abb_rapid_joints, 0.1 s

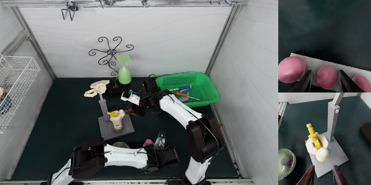R joints 27 100 79 -34 -42 -41, 334 -12 185, 9 78 -62, 99 -13 -3, 35. L joints -80 129 92 -30 -35 -54, 184 -170 30, 62 -21 -76, -32 -95 0, 53. Camera -140 -65 878, 65 0 -76, -1 -100 0
T_ROB_R: MoveAbsJ [26.9,99.8,79.0,-33.8,-41.5,-41.3], vmax, fine, tool0;
T_ROB_R: g_MoveTo 34.7;
T_ROB_L: MoveAbsJ [-80.1,129.2,92.3,-30.3,-35.3,-54.1], vmax, fine, tool0;
T_ROB_L: g_MoveTo 52.8;

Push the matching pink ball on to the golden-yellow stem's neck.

T_ROB_R: g_MoveTo 34.4;
T_ROB_L: MoveAbsJ [-80.0,129.2,92.2,-29.8,-34.5,-53.6], vmax, fine, tool0;
T_ROB_L: g_MoveTo 52.1;
